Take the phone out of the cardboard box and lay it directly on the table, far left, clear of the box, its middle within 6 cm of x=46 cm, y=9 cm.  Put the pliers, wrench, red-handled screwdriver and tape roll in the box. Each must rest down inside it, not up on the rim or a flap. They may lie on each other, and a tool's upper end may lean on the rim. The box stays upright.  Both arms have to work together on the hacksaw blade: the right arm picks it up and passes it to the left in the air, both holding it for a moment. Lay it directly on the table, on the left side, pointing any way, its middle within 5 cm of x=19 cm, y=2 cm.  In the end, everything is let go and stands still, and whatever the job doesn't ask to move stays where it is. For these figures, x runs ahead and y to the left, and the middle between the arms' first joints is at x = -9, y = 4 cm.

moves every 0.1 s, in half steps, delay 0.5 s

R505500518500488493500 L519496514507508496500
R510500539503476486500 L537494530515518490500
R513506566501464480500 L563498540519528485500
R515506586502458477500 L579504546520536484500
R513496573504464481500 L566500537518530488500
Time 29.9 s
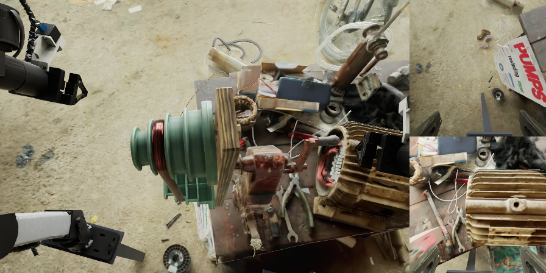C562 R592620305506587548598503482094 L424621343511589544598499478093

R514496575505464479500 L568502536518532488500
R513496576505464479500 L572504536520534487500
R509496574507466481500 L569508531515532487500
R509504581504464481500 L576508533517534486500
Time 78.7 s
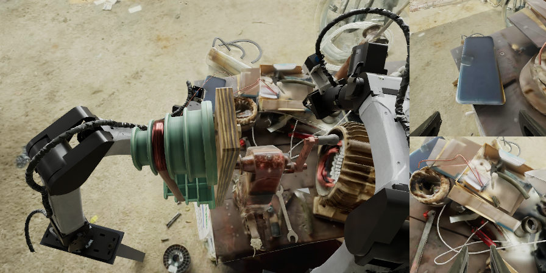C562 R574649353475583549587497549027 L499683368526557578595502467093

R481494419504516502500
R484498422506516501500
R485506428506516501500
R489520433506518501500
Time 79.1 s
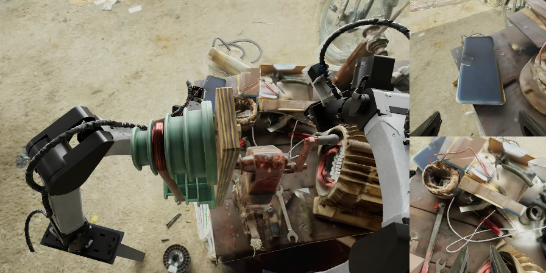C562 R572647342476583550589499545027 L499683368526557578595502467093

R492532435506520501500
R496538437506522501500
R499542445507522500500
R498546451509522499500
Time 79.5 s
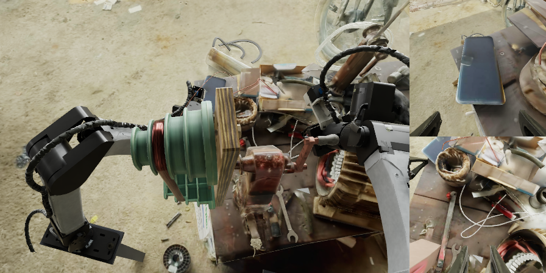C562 R568646327477582552591500541027 L499683368526557578595502467093

R499550455509522499500
R499556460511522498500
R503558464511522498500
R504562466512520497500
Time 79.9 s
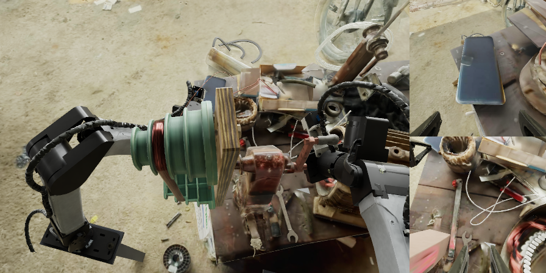C562 R566653314479582554594502533027 L499683368526557578595502467093

R508540483511518498500
R504540488509512496500
R501538490508508497500
R496546483505506497500
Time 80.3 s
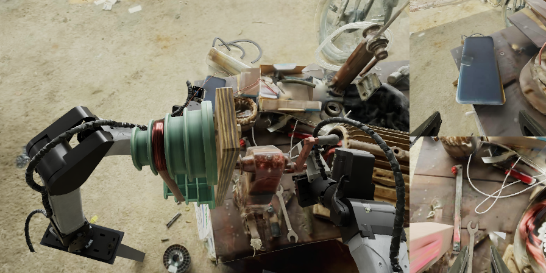C562 R564663304483581556596502526027 L499683368526557578595502467093

R499542484505504497500
R500528493505504497500
R504524499502506496500
R505522504499506496500
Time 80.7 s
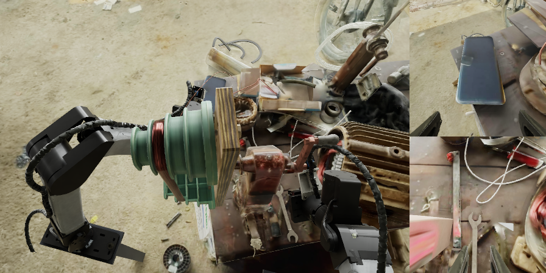C562 R563671299485580558597502523027 L499683368526557578595502467093

R506522506498506497500
R507522503498506497500
R506524501495504496500
R506522501495504496500
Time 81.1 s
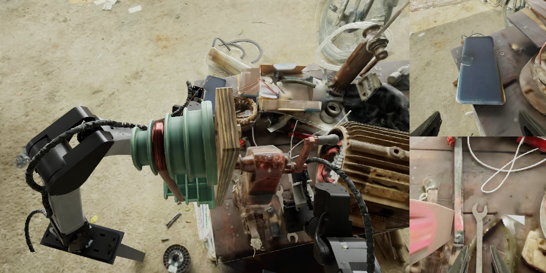C562 R561677295485581557597502523027 L499683368526557578595502467093

R506522501495504496500
R507518503498504497500
R507512503
R507508503502504496500
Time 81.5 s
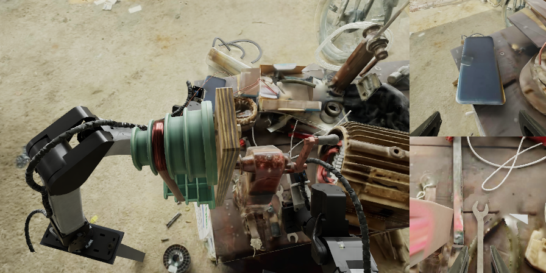C562 R561680295485582556597502523027 L499683368526557578595502467093

R505506504502504496500
R507506503502504496500
R507506503502504496500
R507504503
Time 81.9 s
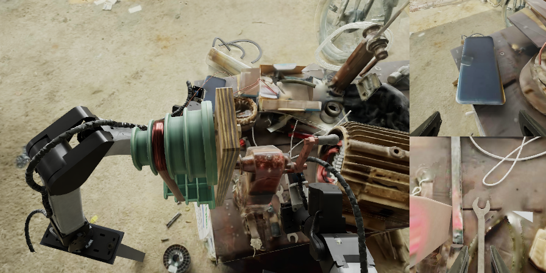C562 R561682294485584552597503523027 L499683368526557578595502467093

R505502504
R502500503
hold
hold
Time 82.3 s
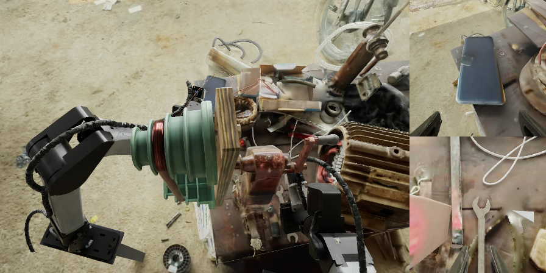C562 R561683294486584553598502522027 L499683368526557578595502467093

hold
R499518496490500499500
R498532494484500498500
R499536496483500500500
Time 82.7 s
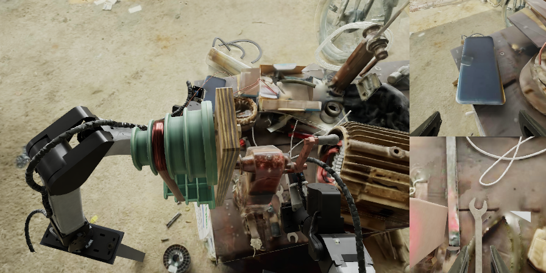C562 R562683295488583554598501521027 L499683368526557578595502467093

R501534494484500498500
R501524497488502501500
R501516502493502500500
R502518499493500500500
R501512502
R502512499494500499500
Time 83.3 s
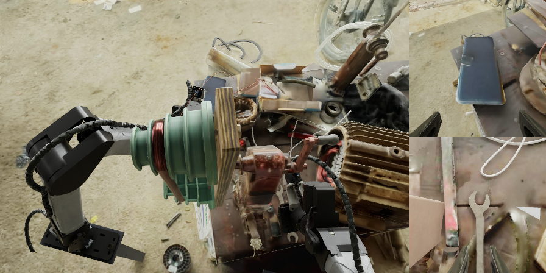C562 R562689294488589545598502521027 L499683368526557578595502467093

R501514497493500500500
R502516496490500499500
R501510497493500500500
hold
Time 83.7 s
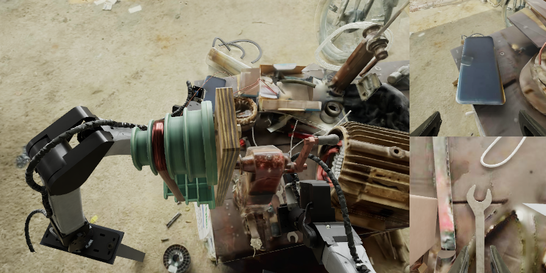C562 R562691293489590542598503520027 L499683368526557578595502467093

hold
hold
R500500500497500499474
R500500500497500499474
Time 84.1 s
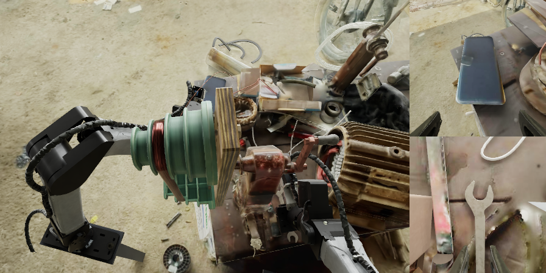C562 R562694293489592538598504520027 L499683368526557578595502467093

R502500499497500499490
R501500497497500499490
R501500497497500499490
R498490487501498502490
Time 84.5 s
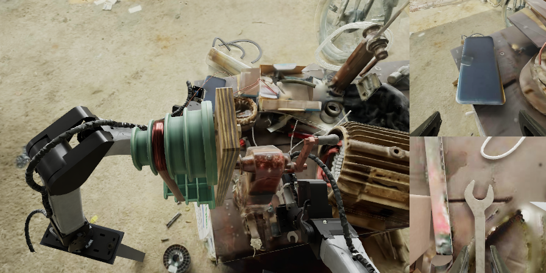C562 R562694293489592538598503520011 L499683368526557578595502467093

R496480476502496503490
R486462483504490509490
R476452497505484514490
R474428537511480517490
R476400579521480517490
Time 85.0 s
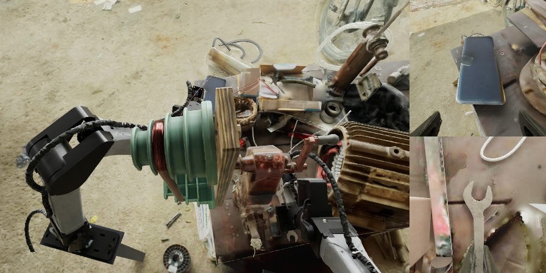C562 R562694293489592538598504520011 L499683368526557578595502467093

R481404597524478515490
R480422596521474513490
R479442584514470510490
R483458560513476508490
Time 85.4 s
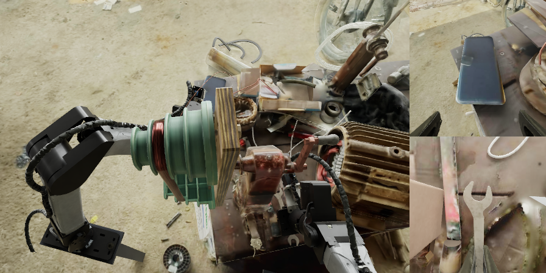C562 R560688292484591537597507524011 L499683368526557578595502467093

R488456564516474506490
R495456571518472505490
R498450586518470505490
R502448593521470503490
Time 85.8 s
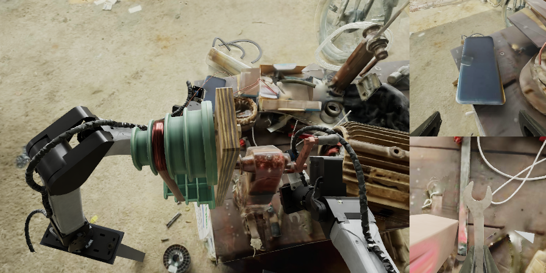C562 R558676306476587542594510533011 L499683368526557578595502467093

R503448590521468503490
R505452586521468503490
R508456586520468501490
R508458586522468500490
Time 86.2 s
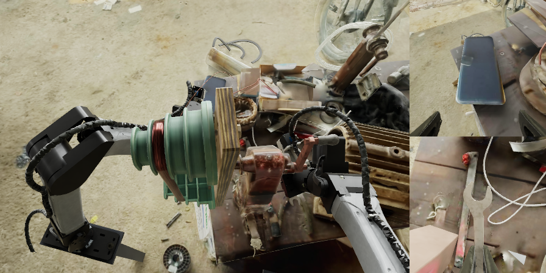C562 R558672317470586542590510543011 L499683368526557578595502467093

R509456585521468498490
R503466558517474500490
R507466558519476499490
R510468561518474498490
